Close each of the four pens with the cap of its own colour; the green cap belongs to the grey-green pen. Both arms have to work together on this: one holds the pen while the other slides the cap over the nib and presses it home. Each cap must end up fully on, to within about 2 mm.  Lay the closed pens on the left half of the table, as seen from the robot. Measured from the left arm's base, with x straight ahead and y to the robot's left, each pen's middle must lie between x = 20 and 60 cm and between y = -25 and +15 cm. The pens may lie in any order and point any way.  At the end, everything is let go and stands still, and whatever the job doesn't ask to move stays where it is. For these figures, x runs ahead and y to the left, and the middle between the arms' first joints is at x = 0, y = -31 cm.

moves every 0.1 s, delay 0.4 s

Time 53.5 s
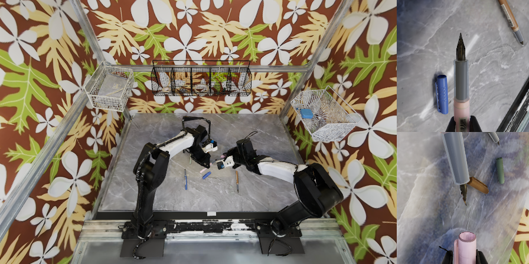C551 R537704369453570554470430565016 L515704351546586477557452433010

R492502500
R493501501
R494501502
R494501502
R495501502
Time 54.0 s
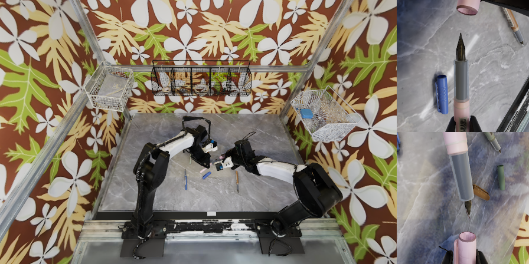C551 R535704368451570552469430565016 L515704351546586477557452433010

R495499503
R496496504
R498496504
R499498502
hold
hold
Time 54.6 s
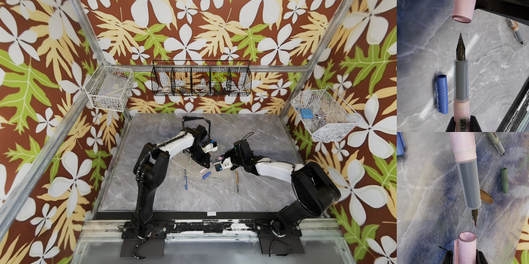C551 R534705368451571551468431565016 L515704351545586477557452433010

hold
hold
R500499500
R500499499
R500499498
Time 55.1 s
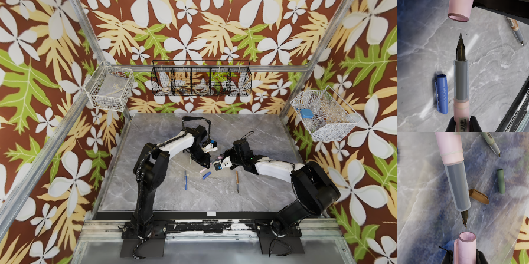C551 R533704368451570552469430565016 L515704351545586477557452433010

R500499498500499500490
R500498498
R500498498
R500498498
R500498498
R500498498
R500498498
R500498498
R500498498
R500498498
R500497498
R500497499
R500497499
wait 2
